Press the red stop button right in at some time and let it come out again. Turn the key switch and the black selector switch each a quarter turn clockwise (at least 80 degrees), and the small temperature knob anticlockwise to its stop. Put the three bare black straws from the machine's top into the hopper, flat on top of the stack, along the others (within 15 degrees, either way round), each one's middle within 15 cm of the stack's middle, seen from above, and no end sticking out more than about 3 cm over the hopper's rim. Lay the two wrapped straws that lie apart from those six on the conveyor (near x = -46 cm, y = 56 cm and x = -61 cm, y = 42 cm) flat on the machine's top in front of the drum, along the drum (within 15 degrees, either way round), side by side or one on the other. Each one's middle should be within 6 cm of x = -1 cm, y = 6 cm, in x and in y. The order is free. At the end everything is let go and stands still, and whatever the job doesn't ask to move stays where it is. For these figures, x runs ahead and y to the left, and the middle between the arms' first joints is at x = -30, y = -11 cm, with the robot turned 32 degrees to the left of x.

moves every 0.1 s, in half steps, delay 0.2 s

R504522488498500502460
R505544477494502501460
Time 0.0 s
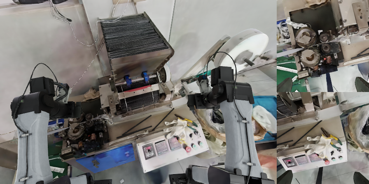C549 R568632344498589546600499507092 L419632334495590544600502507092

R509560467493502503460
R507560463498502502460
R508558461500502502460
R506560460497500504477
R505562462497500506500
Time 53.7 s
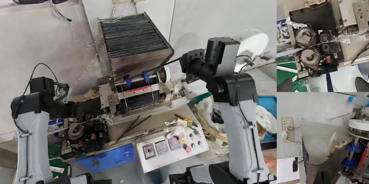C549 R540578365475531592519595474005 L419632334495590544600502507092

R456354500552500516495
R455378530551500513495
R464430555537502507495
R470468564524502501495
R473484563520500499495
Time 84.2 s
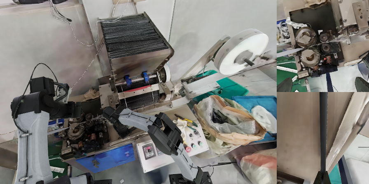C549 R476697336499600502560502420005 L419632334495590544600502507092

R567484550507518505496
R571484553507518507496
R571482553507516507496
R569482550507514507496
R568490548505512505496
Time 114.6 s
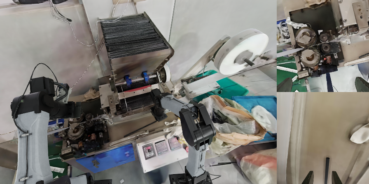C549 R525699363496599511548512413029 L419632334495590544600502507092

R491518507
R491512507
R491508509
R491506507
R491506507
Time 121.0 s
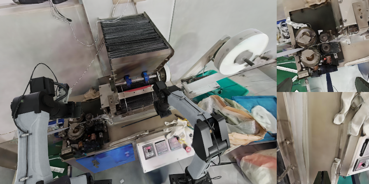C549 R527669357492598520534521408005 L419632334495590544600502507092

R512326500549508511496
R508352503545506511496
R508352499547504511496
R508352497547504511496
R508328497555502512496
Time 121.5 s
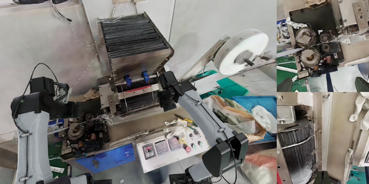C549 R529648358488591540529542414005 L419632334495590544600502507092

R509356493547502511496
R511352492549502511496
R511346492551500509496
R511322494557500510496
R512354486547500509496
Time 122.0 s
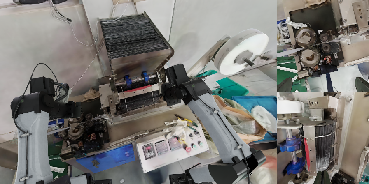C549 R529629359483579559526561425005 L419632334495590544600502507092

R513352482547500509496
R513346482549498509496
R514320484559498513496
R517312480561498513496
R520314473559500513496
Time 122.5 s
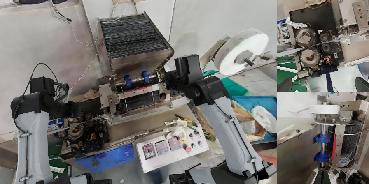C549 R530605361478559578521581445005 L419632334495590544600502507092

R520314471559500513496
R522320475559500511496
R518334488555500510496
R514346498553500508496
R503384521544500504496
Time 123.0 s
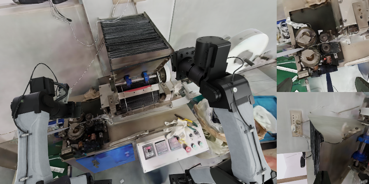C549 R531568362472519594513598484005 L419632334495590544600502507092

R495418538536498501496
R487444549531498498496
R490460527520498499496
R490470525516498498496
R492464529520498499496
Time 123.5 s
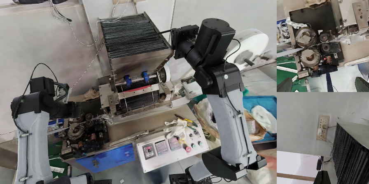C549 R528555375473498596511599505005 L419632334495590544600502507092

R488462543523498497496
R489474531517498496496
R490482529513498494496
R493476519513500494496
R494472515515500494496
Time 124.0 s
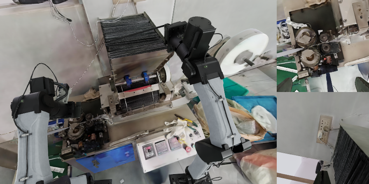C549 R525557387473493596513599511005 L419632334495590544600502507092

R497472508515500496496
R500474500511500494496
R501476494509500493496
R501476490509500493496
R504478488507500493496
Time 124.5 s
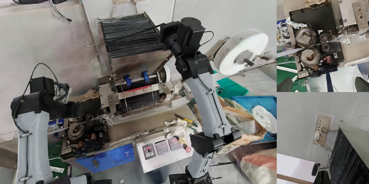C549 R522559395473492596518598513005 L419632334495590544600502507092

R501482492507500493496
R501486496505500493496
R501490496505500495496
R501490494
R501490494
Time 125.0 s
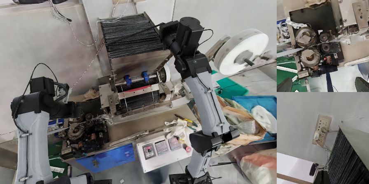C549 R522559395473491596520597514005 L419632334495590544600502507092

R501492492506492489530
R501490490509486481530
R501492490512480473519
R498492488514476472500
R492494485514474470500
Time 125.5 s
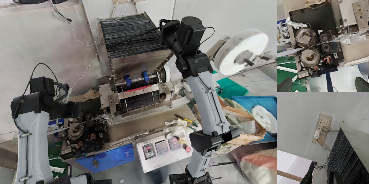C549 R523559396468491594526595518033 L419632334495590544600502507092

R490496482515472468500
R490496482524484447500
R490496484535496428500
R490490482545502414500
R498486484552510406500
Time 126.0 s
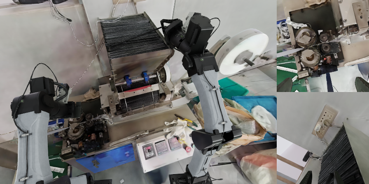C549 R522560395454491588545584532033 L419632334495590544600502507092

R510488489556516403500
R510486489556516403500
R508486489543512429500
R506484487526508457500
R506484487515504478500
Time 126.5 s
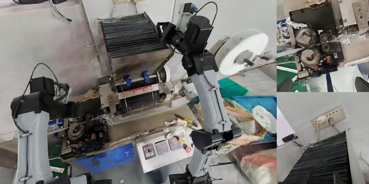C549 R521560395452491588578541547033 L419632334495590544600502507092

R506484487510502489500
R506484487507502495500
R506482485
R508482485
R506482485
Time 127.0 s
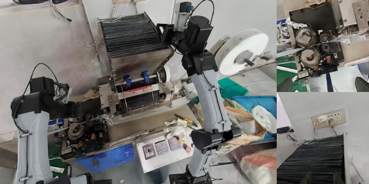C549 R521560395452491588584525548033 L419632334495590544600502507092

R506482485
R506482485
R506482485
R506482485
R506482485
R506482485
R506482485
R506482485
R506482485
R504482484
R504482484
R504482484
R504482484
R504482484
R504482484
R504482484
R504482484
R509462463510500503500 L489508490498492498476
R513442441514500504500 L479516479499486496476
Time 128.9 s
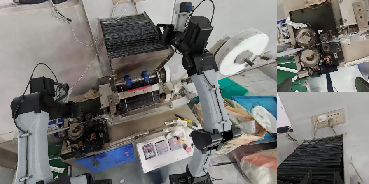C549 R522561396453491588584525548033 L419632334495590544600502507092

R516434432516500504500 L475520474497484495488
R520438420508502511500 L470520467499478494500
R522454418502506516500 L469520465499474492500
R524468419493508521500 L465524461499470492500
R525486425482510528500 L460530456497466490500
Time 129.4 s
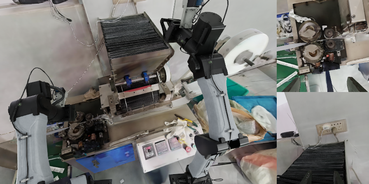C549 R525550383454483587584524549033 L413636329492591540598501517069

R524500431475512533500 L453536449498462488500
R515508452478510529500 L464530458497468490500
R518514456475512531500 L464530458499470490500
R522524457471512534500 L460532456499466490500
R519522464473510530500 L465528461499470490500
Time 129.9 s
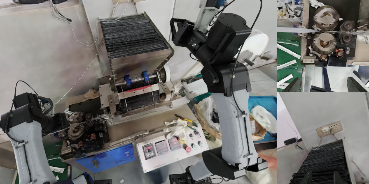C549 R530547368463486592582540540033 L404643320489593534592497539069

R523522465475510531500 L465530461499470490500
R526528463471510532500 L460532456499466490500
R520526471476510529500 L465530461497470490500
R524530475476510529500 L464530458497470490500
R529540478473508530500 L458534457497466490500
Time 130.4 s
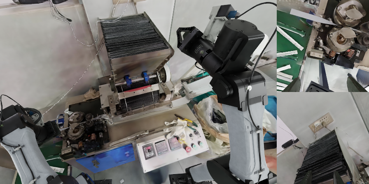C549 R535552361470498595578558525033 L395649311487595529581494558069

R527540484474506527500 L463534462497470490500
R529552492472506526500 L463540462496470487500
R533566499468506528500 L456544457496466487500
R524562501470502524500 L463540462496470487500
R520566501470500526500 L461542460496468487500
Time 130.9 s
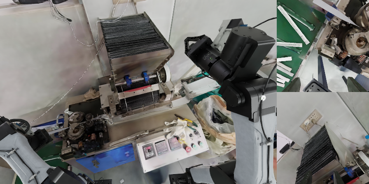C549 R543561356478512597569572507033 L386655302485596523565492575069

R522572501468498526500 L456544455496464487500
R516564498470498524500 L461540460495468489500
R516564500470498526500 L462544456494466487500
R518570499468498528500 L457544451494464487500
R516564498472498524500 L460542456494466489500
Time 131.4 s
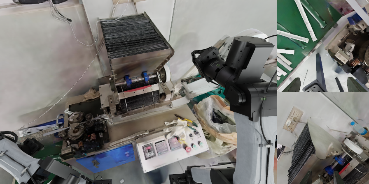C549 R551573355480528594559580489033 L377661294487597518548490587069

R512560500474496523500 L460544454492466489500
R512560498473496522500 L457544449492462489500
R510550497477496521500 L461540450492466489500
R498530500486494516500 L457540449492464489500
R490520503492494511500 L451538446491462491500
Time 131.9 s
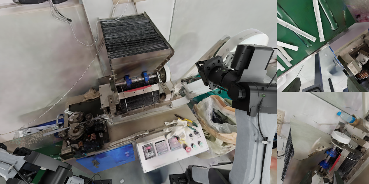C549 R558584355479542588548583472033 L368669285491599512526490596069

R489516505493494507500 L452530453491466493500
R493514505493496505500 L448528452491464495500
R493510505495498505500 L441528449490460497500
R495508505497498506500 L446524454492464497500
R495508505497498506500 L450534452491462495500
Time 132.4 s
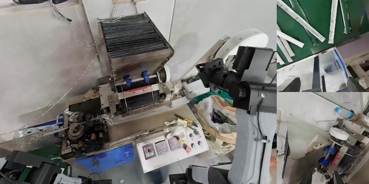C549 R557586354476543587547584471033 L360677277496600507505493600069

R495508505 L446542452490460497500
R495508505 L452538455492464497500
R495508505 L458548457493462495500
R497506506 L457556459492462497500
R497504506 L459558464492462499500
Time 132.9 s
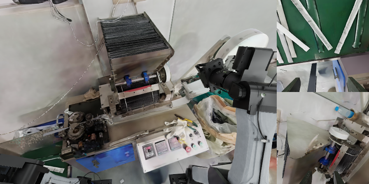C549 R557586354475544587546584471033 L352686269500600503483497598069

R499504506 L468568467494462497500
R499504506 L473574474494462499500
R499504506 L483586475494462497500
R499504506 L503570480495472491500
R499504506 L511574483497472492500
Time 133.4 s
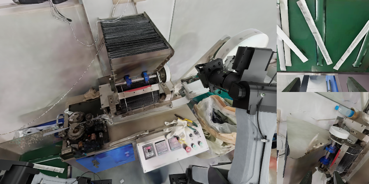C549 R556586354475544586545584471033 L343697265496600501465497594069

R499504506 L504580486496472497500
R499504506 L508598487497470495500
R499506504 L518580488497476490500
R499506504 L518578488497474492500
R500504502 L508574489497474495500
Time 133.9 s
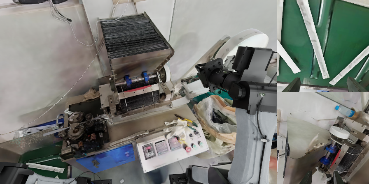C549 R556586354475543586545584471033 L341711265495600501451497587069

L512578490497474495500
L520576489497476492500
L520556489497482493500
L516546490497484493500
L514542490497486493500
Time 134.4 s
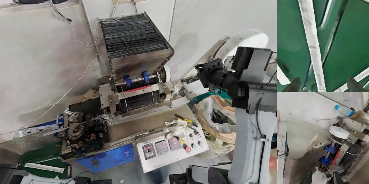C549 R556587355475544586545584470033 L340725265494600501441496580069

L514542490495486493500
L514540490495488495500
L514536490497490495500
L516534490497490493500
L518536490497490493500
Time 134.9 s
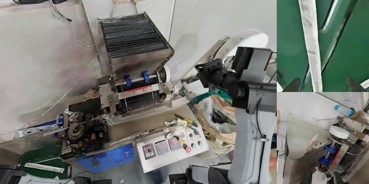C549 R556587355475544586545584470033 L339729264493600501436495577069

L518534490497490493500
L518528490497492493500
L520522491497494493500
L518520490497494493500
L518518490495496493500
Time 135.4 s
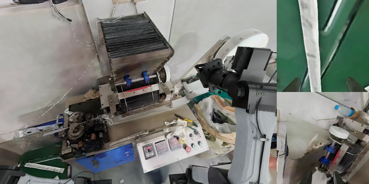C549 R556587355475544586545584470033 L340732264493600501434495575069

L516518490495496493500
L516518490497496493500
L516518490497496493500
L516518490497496493500
L515518492497496495500
L516518490497496493500
L518516490497496493500
L518516490497496493500
L518516490497496493500
L518516490497496493500
L518516490497496493500
L515516492497496493500
L511512494497496495500
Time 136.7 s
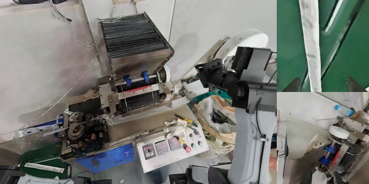C549 R556587355475544586545584470033 L340733264494600500434496575069

L507506495
L505502497
hold
hold
hold
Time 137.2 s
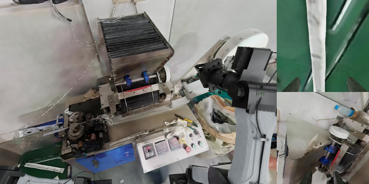C549 R556587355475544586545584470033 L342734263496600499433498574069

L502508502498500498500
L505520507499500496500
L509530507501500494500
L507530505501500494500
L503524505501502496500
L497516506
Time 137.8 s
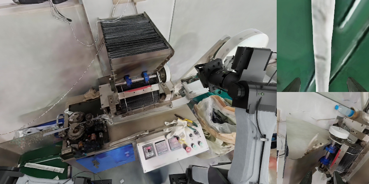C549 R556587355475544586545584470033 L344738263500600498432501573069

L495516505500502500500
L495518505500502500500
L499522506500502498500
L503524507501502496500
L501524506501502496460
L501522504501502496460
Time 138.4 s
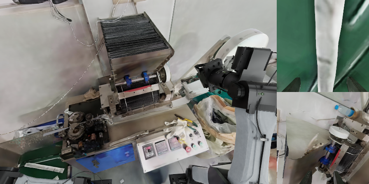C549 R556587355475544586545584470033 L346740263502600498432502573069

L510518501499502494465
L510518501499502494483
L510512501499502494491
L510512501499502494492
L510512501499502496492
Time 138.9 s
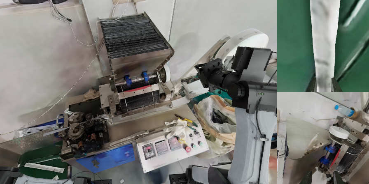C549 R556587355475544586545584470033 L344740264501600499432501573022

L508512503
L512512502499502494490
L512512502499502494490
L510512501499502494490
L500500500500500500490
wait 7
L505460497500504498490
L503418494501508496490
L497372495502520500490
